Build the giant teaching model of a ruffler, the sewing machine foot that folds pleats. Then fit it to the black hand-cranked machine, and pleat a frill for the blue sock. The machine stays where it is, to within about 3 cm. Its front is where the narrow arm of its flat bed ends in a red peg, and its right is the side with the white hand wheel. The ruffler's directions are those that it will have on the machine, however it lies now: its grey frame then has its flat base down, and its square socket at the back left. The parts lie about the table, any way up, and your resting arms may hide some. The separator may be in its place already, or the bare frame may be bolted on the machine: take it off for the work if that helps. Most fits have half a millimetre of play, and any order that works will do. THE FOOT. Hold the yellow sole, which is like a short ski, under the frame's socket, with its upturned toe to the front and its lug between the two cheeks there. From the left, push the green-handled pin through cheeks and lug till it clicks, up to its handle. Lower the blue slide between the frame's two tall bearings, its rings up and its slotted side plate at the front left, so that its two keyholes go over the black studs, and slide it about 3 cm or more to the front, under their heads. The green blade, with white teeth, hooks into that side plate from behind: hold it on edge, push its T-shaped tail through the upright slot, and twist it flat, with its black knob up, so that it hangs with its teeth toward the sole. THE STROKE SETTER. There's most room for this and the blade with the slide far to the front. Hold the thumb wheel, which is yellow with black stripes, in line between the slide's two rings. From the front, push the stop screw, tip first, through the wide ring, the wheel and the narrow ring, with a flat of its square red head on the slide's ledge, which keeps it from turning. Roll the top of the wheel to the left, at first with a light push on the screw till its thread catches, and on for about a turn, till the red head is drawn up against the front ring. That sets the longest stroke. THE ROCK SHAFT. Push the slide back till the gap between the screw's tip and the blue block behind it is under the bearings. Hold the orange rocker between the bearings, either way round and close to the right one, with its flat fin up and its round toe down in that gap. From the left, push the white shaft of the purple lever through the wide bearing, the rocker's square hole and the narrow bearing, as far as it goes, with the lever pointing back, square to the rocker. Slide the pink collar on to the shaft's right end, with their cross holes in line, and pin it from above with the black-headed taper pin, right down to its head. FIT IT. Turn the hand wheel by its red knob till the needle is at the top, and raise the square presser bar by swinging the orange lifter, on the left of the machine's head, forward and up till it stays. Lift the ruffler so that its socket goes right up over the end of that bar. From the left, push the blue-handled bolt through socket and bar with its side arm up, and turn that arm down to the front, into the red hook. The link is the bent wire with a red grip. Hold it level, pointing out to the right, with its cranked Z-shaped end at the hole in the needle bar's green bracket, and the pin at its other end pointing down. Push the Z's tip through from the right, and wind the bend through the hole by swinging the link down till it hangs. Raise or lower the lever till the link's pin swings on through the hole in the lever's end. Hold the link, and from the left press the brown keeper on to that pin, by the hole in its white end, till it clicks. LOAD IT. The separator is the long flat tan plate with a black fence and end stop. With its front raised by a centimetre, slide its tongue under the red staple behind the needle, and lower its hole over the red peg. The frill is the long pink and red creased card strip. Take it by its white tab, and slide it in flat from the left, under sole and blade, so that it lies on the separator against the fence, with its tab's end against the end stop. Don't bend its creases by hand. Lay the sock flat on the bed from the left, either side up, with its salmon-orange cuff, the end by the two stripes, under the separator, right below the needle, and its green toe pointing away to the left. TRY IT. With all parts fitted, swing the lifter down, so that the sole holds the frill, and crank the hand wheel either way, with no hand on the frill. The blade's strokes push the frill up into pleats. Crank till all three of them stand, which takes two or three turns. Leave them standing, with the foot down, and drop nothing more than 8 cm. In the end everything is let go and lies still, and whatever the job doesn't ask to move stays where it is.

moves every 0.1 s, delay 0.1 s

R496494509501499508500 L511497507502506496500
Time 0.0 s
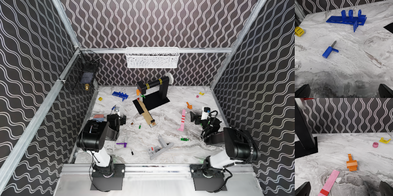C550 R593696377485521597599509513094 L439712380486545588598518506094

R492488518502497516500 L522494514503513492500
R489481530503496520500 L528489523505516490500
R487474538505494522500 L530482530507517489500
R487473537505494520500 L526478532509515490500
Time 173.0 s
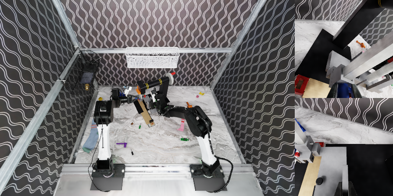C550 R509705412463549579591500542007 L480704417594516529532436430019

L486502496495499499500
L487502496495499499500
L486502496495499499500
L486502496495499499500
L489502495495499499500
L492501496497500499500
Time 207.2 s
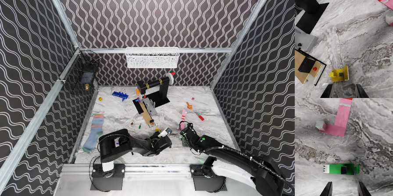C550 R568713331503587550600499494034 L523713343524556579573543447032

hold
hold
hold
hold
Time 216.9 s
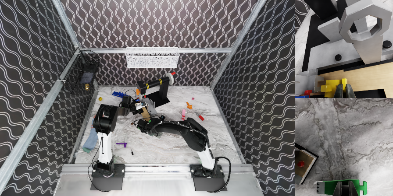C550 R520718350529586541582500443009 L489717402565557550529542414006

R502502499 L506496501500503498495
R502502499 L505496500500502498495
R502502498 L503498499
R502502498 L502499499
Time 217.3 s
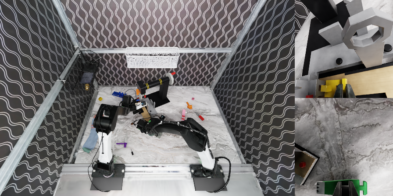C550 R520718350529586542582500443009 L490716402567556549528542414006

R502502498
R501502499
hold
hold
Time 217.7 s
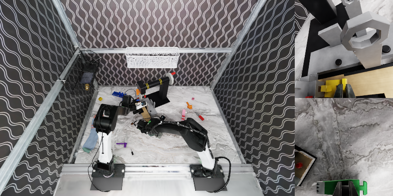C550 R521718350530586542582499443009 L490716402567556548528542413006

hold
R497503501500500502492
R495505503502501503492
R494508503502501503492
R495510503502501503492
R496512502502501502492
R497510501
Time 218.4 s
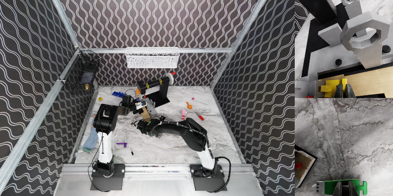C550 R521720350529586542582500443009 L490716402567556548528542413006

R498508501
R499507500501500501492
R500505499
R499503500501500500514
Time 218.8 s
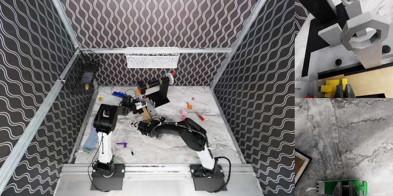C550 R521723349530586542582500443009 L490716402567556548528542413006

R498502501500500501514
R498502501500500501512
R498502500
R498502500
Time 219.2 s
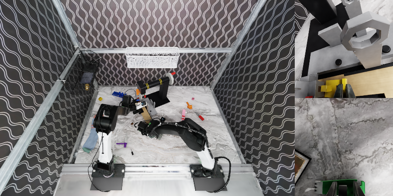C550 R521723349530585543582500443022 L490716402567556548528542413006

R498502500
R498502500
R498502500
R499502500
R499502500
R499502500
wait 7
R503495495499501498500
R507489491497502496500
R497480499501496498500
R487470508505489499500
R481465523510483501500
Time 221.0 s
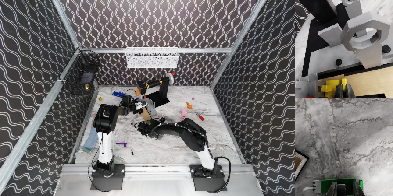C550 R522723349531585542582499443022 L490716402567556548528542413006

R478461536515479503500
R482459545519477504500
R486456549520475504500
R490455552521476503500
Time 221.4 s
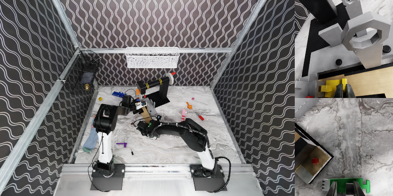C550 R517721354520583552592501462022 L490716402567556549528542413006

R488454554522475504500
R486454552523475504500
R486453551523475504500
R484451550523475505500
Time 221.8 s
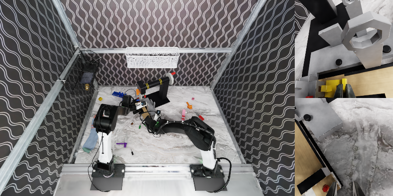C550 R517719366507576564599503485022 L490716402567556549528542413006

R482450549523474506500
R481449548523474507500
R481448547523473508500
R480447546523473508500
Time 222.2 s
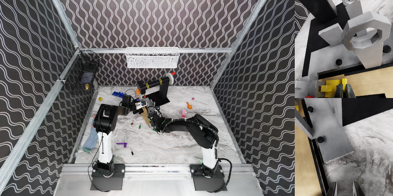C550 R518718376495569572600502505022 L490716402567556549528542413006

R481447545523473508500
R480450533519479507500
R481455529518480507500
R483461526516482506500
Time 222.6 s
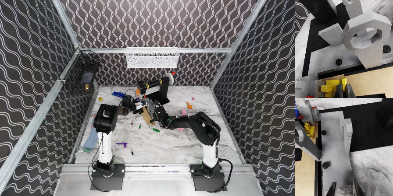C550 R517713388475559577596503529022 L490716402567556549528542413006

R485465526516482505500
R489469522513487505500
R493471519511492505500
R493470516510496506500
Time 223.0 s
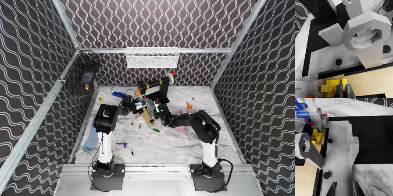C550 R516712393465555576591501542022 L490716402567556549528542413006

R495470517509498506500
R497472517509500506500
R499472518508501506500
R500471519509501506500
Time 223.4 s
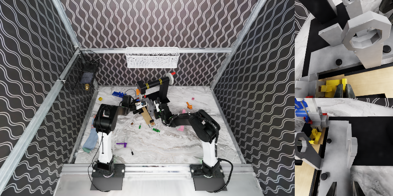C550 R516713393463555575590500544022 L490716402567556549528542413006

R498469518509501506500
R496468517509501506500
R493467515509500506500
R492467515509500506500
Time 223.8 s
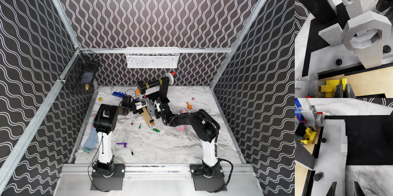C550 R518714395465555575591500542022 L490716402567556549528542413006

R492467515509500507500
R492467514509500507500
R493470513508500506500
R496477509506500504500
R498484505504500503500
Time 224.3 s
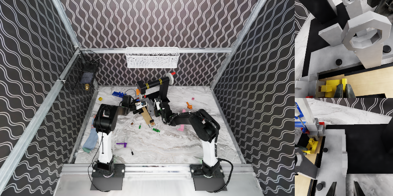C550 R516709397463550578591501542022 L490716402567556549528542413006

R499489502502499502500
R500491500
R500493500
R500493499
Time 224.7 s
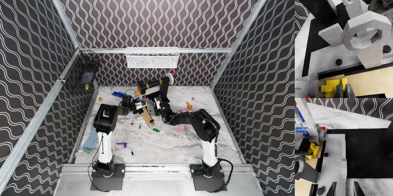C550 R516708398462548579590502543022 L490716402567556549528542413006

R500494499
R500496499
hold
R500502499
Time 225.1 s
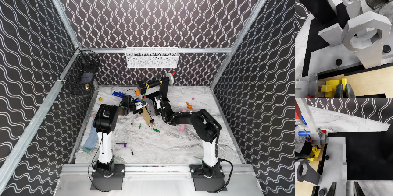C550 R516705399461547579590502543022 L490716402567556549528542413006

R500503499
R501503499
R500503499
R500503499
R501503499
R501503499
R501503499
R501503499
R498505503
R496507507
R495508509
R495509509
R496516508498501498500
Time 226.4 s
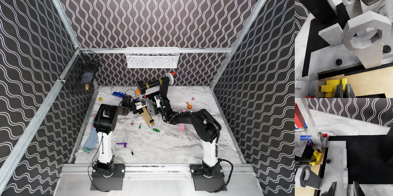C550 R515703400461545580590502543022 L490716402567556549528542413006

R497522507497501497500
R497523508497501497500
R496522509497500497500
R497520508497500497500
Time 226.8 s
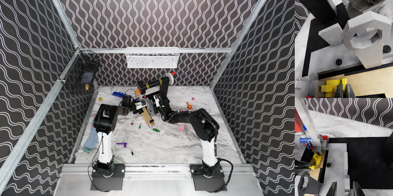C550 R513704402460545580590502543022 L490716402567556549528542413006

R498519506497500497500
R500518503497501497500
R501518502497501498500
R501518502497501498500
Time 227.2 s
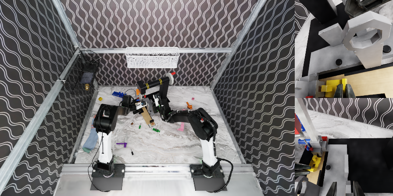C550 R513704403460545580590502543022 L490716402567556549528542413006

R501518502497500498500
R501516501497500498500
R501509501
R500502501
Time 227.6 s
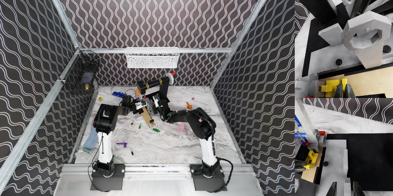C550 R513709403462548579590501543022 L490716402567556549528542413006

R499498501
hold
hold
hold
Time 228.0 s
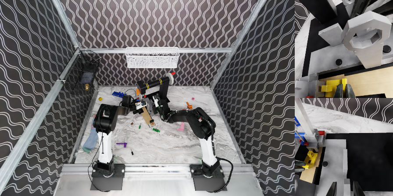C550 R513709404462548579590501543022 L490716402567556549528542413006

R500500500500500500478
R500500500500500500478
R500500500500500500492
R499500499500500500496
